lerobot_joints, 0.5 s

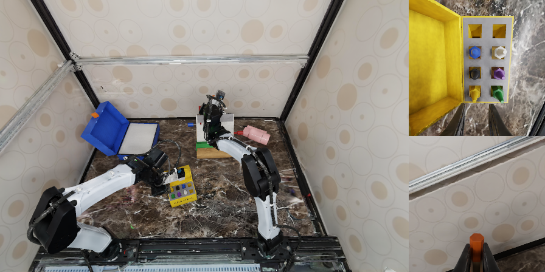R joints 28 119 92 28 34 20, 580 -105 312, 99 -11 1, -10 -93 -36, 15. L joints -36 84 58 -48 12 37, 223 101 113, 9 -32 -94, -96 -27 0, 27. Camera -127 -55 897, 64 -1 -77, -1 -100 0
{"right_j1.pos": 28.3, "right_j2.pos": 118.9, "right_j3.pos": 92.1, "right_j4.pos": 28.0, "right_j5.pos": 34.4, "right_j6.pos": 20.4, "right_grip.pos": 15, "left_j1.pos": -35.9, "left_j2.pos": 84.2, "left_j3.pos": 57.7, "left_j4.pos": -48.5, "left_j5.pos": 11.8, "left_j6.pos": 36.8, "left_grip.pos": 29}

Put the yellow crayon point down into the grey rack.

{"right_j1.pos": 29.5, "right_j2.pos": 120.6, "right_j3.pos": 89.7, "right_j4.pos": 31.7, "right_j5.pos": 35.5, "right_j6.pos": 19.4, "right_grip.pos": 0, "left_j1.pos": -36.8, "left_j2.pos": 87.4, "left_j3.pos": 55.3, "left_j4.pos": -41.7, "left_j5.pos": 11.2, "left_j6.pos": 34.9, "left_grip.pos": 28}
